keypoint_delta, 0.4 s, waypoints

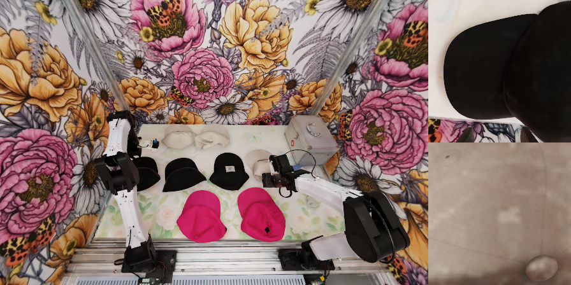R 286 754 387, -1 89 45, 100 -1 4, 71. L -384 684 482, -6 99 -8, 21 -7 -98, 39. Camera 795, 0 76 64, 100 0 0

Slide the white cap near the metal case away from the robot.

R494492560509495517509496500 L499506501501497489499501498
